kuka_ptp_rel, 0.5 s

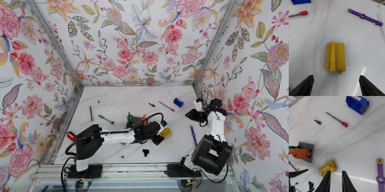R joints -31 82 65 -58 -37 -16, 299 -363 178, 48 41 -77, -3 -87 -48, 20. L joints -67 113 74 -7 -4 -7, 211 -171 92, 34 -61 -71, -86 -51 3, 78. Camera -120 -61 901, 64 0 -77, -1 -100 0

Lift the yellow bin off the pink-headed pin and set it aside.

R: PTP_REL {A1 0.11, A2 0.36, A3 0.54, A4 -0.54, A5 0.15, A6 -0.26}
R: GRIP(19.6)
L: PTP_REL {A1 -0.27, A2 0.63, A3 -0.72, A4 1.45, A5 0.03, A6 0.08}
L: GRIP(79.0)
